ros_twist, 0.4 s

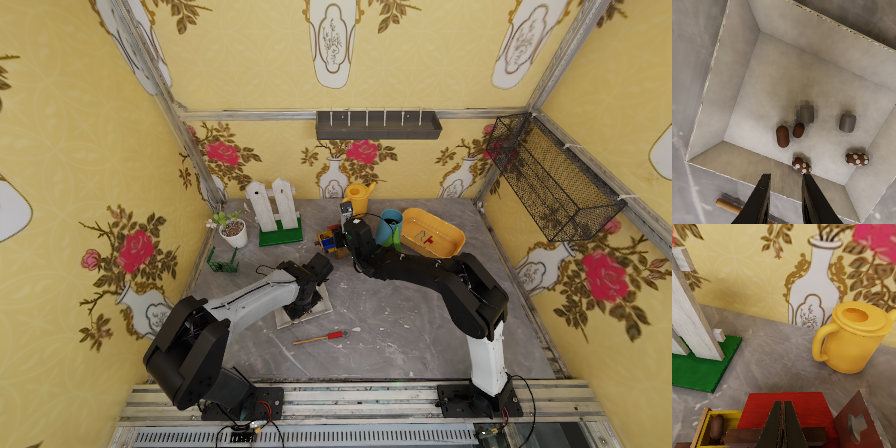R 488 42 154, 90 31 -32, 32 -95 0, 0. L 238 172 57, 16 14 -98, 64 -77 0, 21. Camera -59 61 802, 64 0 -77, -1 -100 -1

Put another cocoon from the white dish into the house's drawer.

right_twist: {linear: {x: 0.000, y: 0.000, z: 0.000}, angular: {x: 0.00, y: 0.00, z: 0.00}}
right_gripper: {position: 0.000}
left_twist: {linear: {x: -0.003, y: 0.000, z: -0.027}, angular: {x: 0.02, y: 0.02, z: 0.06}}
left_gripper: {position: 0.021}
